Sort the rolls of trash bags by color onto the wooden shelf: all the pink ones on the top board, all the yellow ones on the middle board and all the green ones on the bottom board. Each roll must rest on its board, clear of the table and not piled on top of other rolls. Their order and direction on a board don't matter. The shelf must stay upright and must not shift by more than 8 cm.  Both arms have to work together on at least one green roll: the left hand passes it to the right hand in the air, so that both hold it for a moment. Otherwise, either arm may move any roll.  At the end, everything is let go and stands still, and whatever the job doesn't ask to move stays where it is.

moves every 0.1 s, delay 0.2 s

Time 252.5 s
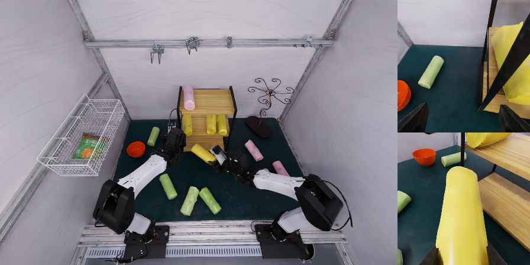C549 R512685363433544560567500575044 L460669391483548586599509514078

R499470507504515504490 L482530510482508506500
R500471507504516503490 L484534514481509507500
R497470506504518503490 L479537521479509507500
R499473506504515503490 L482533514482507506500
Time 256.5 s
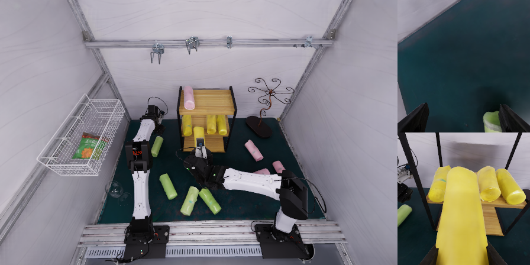C549 R499663366494528596600500506044 L423704434480584550588538472078

R498501515500503500490 L506500489497496501500
R495503529500507500490 L512499478493492502500
R492503532500508500490 L513498476492491502500
R496506538499506500490 L515490475493490503500
R500507539499503498490 L515485475494489503500
R500504544 L513482473494488504500
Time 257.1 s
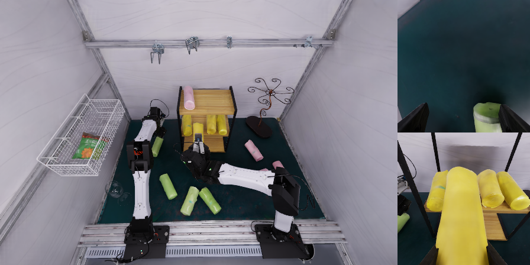C549 R497662374500528596600501500044 L426709428477589540589536473078

R496503533 L508480480497490503500
R492504533499496500490 L508476480497490504500
R489504536500495500490 L508474479497489504500
R487504544500495501490 L510473476496488504500
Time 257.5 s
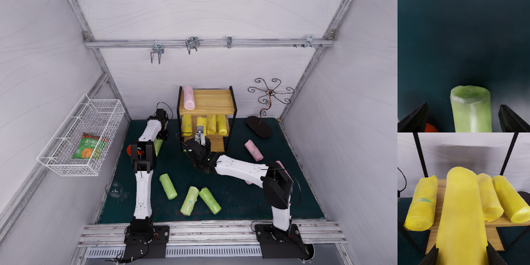C549 R501663386506529596600499494044 L430711421473592529591535476078

R489504535500495501490 L509475481498490504500
R491510533500495501490 L500493491500493503500
R489514531500495501490 L490508500502495503500
R487513528501495501490 L487511504503496503500
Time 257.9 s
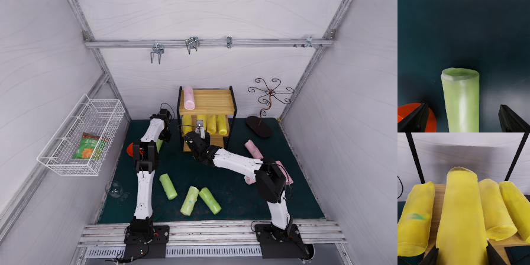C549 R502665397506529595600499494044 L433709415469592522592535481078

R488515525501495501490 L486515508503497503500
R491514523501495501490 L483517512504497503500
R490508521501496502490 L486516510503498503500
R490505518502496503490 L489513505501499503500
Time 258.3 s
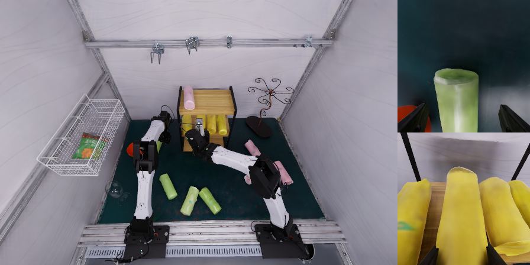C549 R501670404505530595600498495044 L431714416468592522592536483078

R490502512502496503518 L493504503501499503460
R490501508501496502518 L495498504502500503460
R490501506501496502516 L496497503502500503460
R491504504500496501500 L497498501501500502460
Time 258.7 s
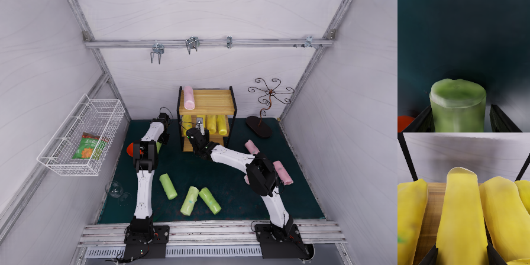C549 R500671407504529596600499495060 L429718417467592522592537484044

R492509493499496500500 L497497501501500502460
R492510482499496499500 L497497501501500502460
R494508469498496499500 L497496501501500502460
R494500457499497500500 L497495501
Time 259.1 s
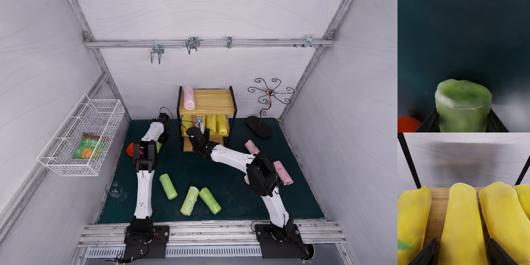C549 R500671407504528596600500496060 L429718417467592522592536484042

R494486456501497502500 L497495501
R498484455502497503528 L500489500
R503491456501498502528 L503482500
R505499465500498501514 L504480499
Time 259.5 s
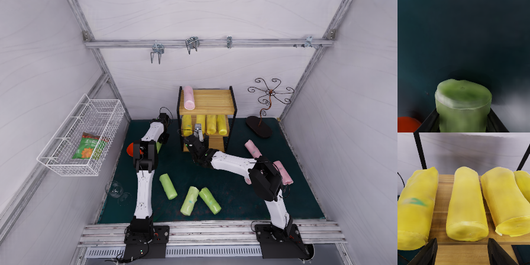C549 R498670393501529596600499499074 L429718417467592522592537484042

R504503469501497501500 L508467498
R505505471501496502500 L513455497
R505505471501496502500 L518447497
R503502472502495503500 L523449486502498496490
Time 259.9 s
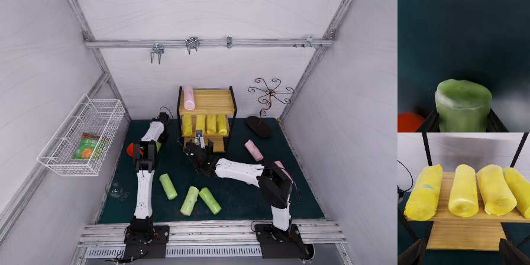C549 R500671383500529596600498501087 L429714417466591522591538484042

R503501473502494503500 L525457473500496493490
R505504474502494503500 L525458464499495490490
R502502481502495502500 L520460472501495491490
R502503482502495502500 L523460471504494488490
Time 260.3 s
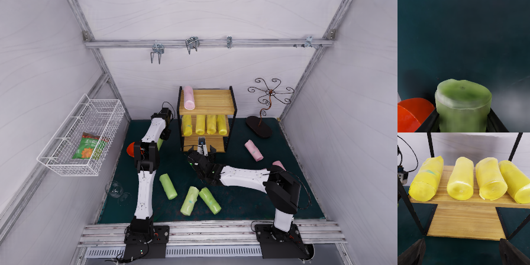C549 R503673374495528596600499505087 L434705413468592521592536484042

R503505481502494502500 L525466467505493485490
R506508477502493501500 L529469459504493483490
R503505482502493501500 L526470473506494485490
R502504482502493502500 L528471477509493484490
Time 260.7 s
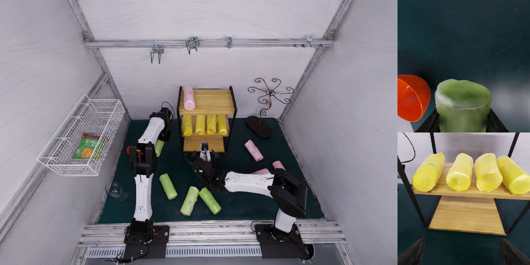C549 R505676368492526596600500509087 L438699402475595518596527489042

R502505481502492502500 L530476474510492483490
R504509477502490501500 L533479465509492482490
R501506481501491501500 L529477475509494485490
R500506482502491501500 L533476482511492485490
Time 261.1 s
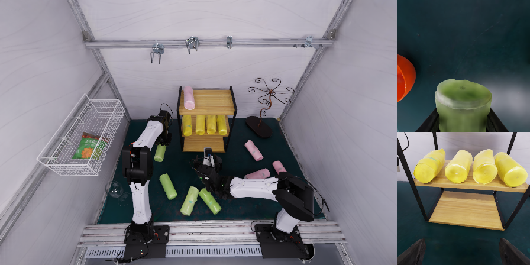C549 R508678363488524596599501513087 L444696391484597519599517497042

R500507481502490502500 L536479482511491484490
R503511477501489501500 L541484474510490483490
R500508481501490501500 L535482480508492485490
R499506482501489502500 L537481485509490485490
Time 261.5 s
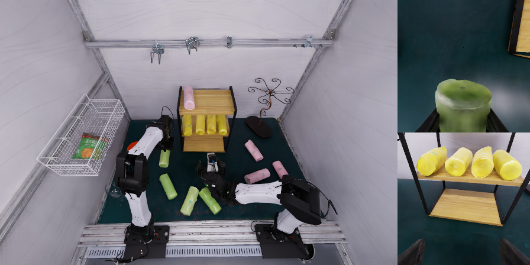C549 R512681358483523596599501517087 L452694382493597525600507504042

R500508481502489502500 L540482486509489485490
R503512477501488501500 L545486480508488484490
R500508481501489501500 L538485484507490486490
R499506482501489502500 L539483491507489486490
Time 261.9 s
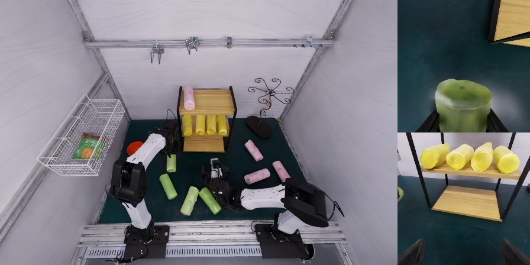C549 R515684352478521595597501522087 L462693376499596529599497512042

R500506482502489502500 L543484496507488486490
R502511479502488501500 L549487494506488486490
R500509483501489501500 L540488494505490488490
R499507485501489502500 L538488497504489489490
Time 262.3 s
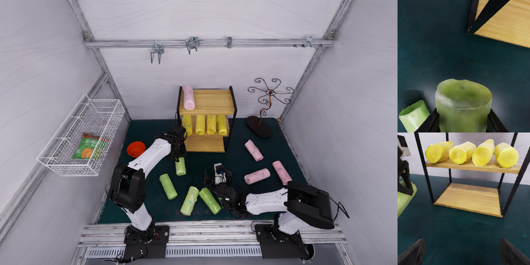C549 R517687348472520594596502528087 L474692372505594534597488519042

R498506486502489502500 L539488500504488489490
R499509484502488501500 L543489501504488489490
R497508486501489501500 L540489503503490490490
R495506488501490501500 L535489505503490491490
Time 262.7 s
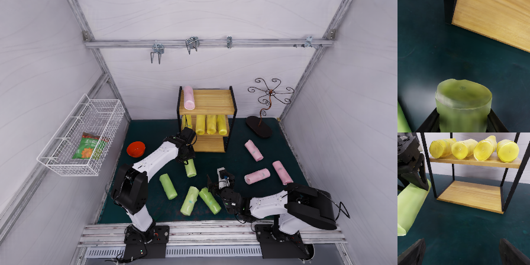C549 R520690345467518593594503533087 L485692370509593536594481527042

R494506491501490501500 L530487507503490491490
R494508491501491499500 L529487506503492492490
R494510492500491498500 L528488505502493493490
R494510493500492498500 L524489504502494493490
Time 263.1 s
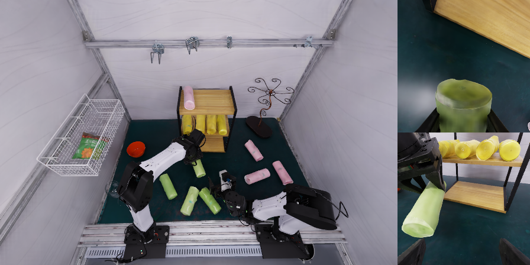C549 R520690343463516591593505537087 L494692370511592537591476533042

R495511493500492497500 L520489504502495494490
R496512494500493497500 L517489503502496495490
R496511494500493497500 L518488504502496495490
R496511494499493497500 L518488503502497495490
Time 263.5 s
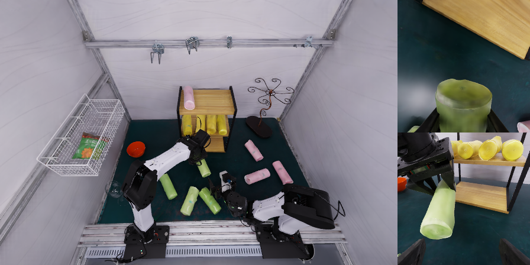C549 R520691342460515591592505539087 L498693370512592537589474537042

R496510494499493497500 L518488502502497495490
R497510495499494497500 L515489502502497495490
R497510495499494497500 L512489502502498496490
R497509495500494497500 L510489503502498496490
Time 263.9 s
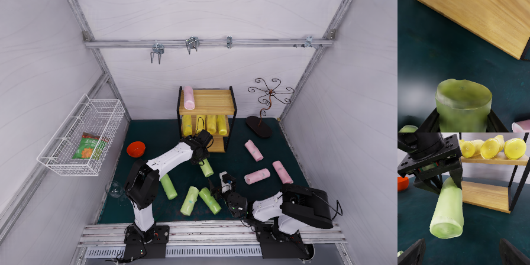C549 R520691342459515590591505541087 L501693370513592538588472539042

R496509495499494497500 L509489503502499497490
R496510495499495496500 L509489503502499497490
R497508496499496497500 L509488503502499497490
R498506497500497498500 L508490502502500497490
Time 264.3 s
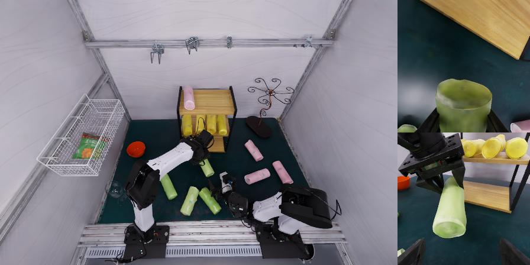C549 R520692341457515589590505543087 L502692371513592538587471539042

R499503499 L504495500
hold
R499498500
hold
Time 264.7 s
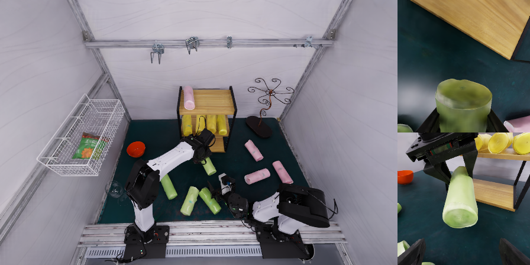C549 R519694340455517588589503546087 L504690371514591540587469539042

hold
hold
hold
hold
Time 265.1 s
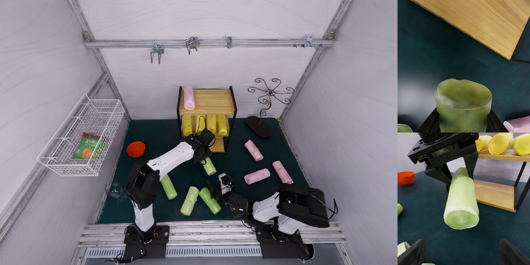C549 R519693340454516588589503546087 L504690371514591540587469539042

R494499514499501499500
R486499527498502499500
R482498529497501499500
R480499528498499498500
R482501526498497497500
R485503523498498497500
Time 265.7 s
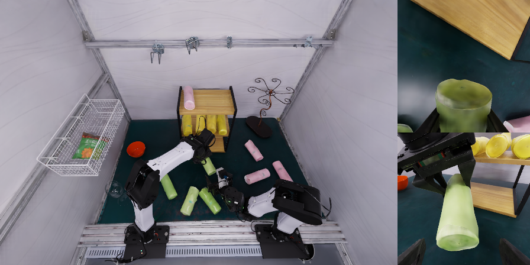C549 R515692349458516589591505542087 L504690371514591540587469539042

R488503516498497497500
R491502506499497497460
R494503502499498497460
R496503502499498498460
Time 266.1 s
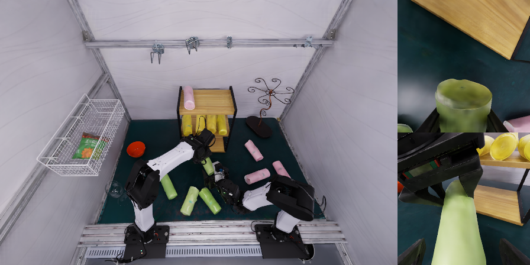C549 R512692355457517589590504543068 L504690371515591540587469539042

R497503502499499498460
R497503502499499498460
R498503502499500498460
R498503502499500498460
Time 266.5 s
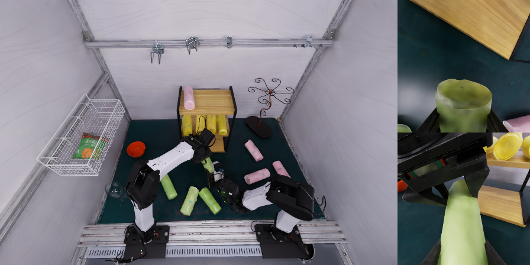C549 R512692355456517588590504544042 L504690372515590540586468539042

R498503502499500498460
R499503501
R500503501
R500503501 L501500498
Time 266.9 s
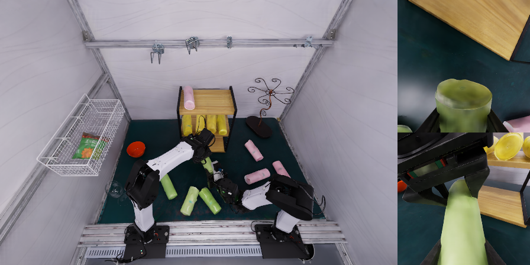C549 R511692355456518588590504544042 L503690372515590540586468539042

R501503500 L501500498
R501502500 L501500497
R501502500 L501500498
R501502500 L501500498499500500540
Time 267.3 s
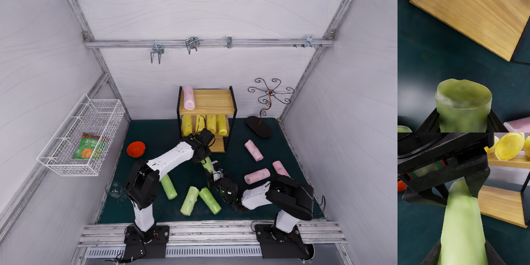C549 R511692355456518588590504544042 L503690372514590541586469539042

R501502500 L501500498499500500540
R501502500 L501498498499500500533
R499491499502500504490 L497498501
R499485497503500507490 L493489499
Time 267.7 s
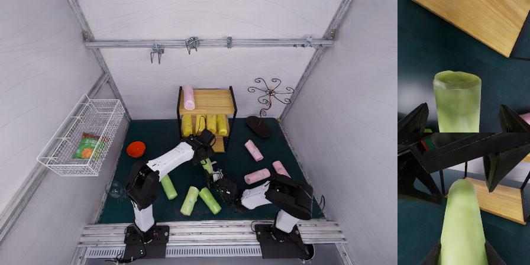C549 R512696355457524587590499544042 L505690370516591539587468538081

R500486495503500507490 L492478496
R503487490503500507490 L491466492
R507487486503501507490 L490458489
R507486485503501507490 L490466490
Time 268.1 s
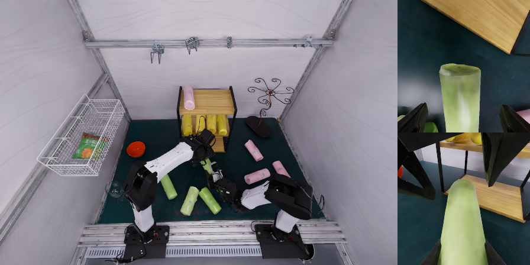C549 R512697355457524587590498544042 L504685368516591539587468538081

R511485487503503509490 L488477481503500506500
R517486489503506510490 L486487473505502511500
R517487492503506510490 L487494476505502512500
R518488495503508510490 L483501474507502514500
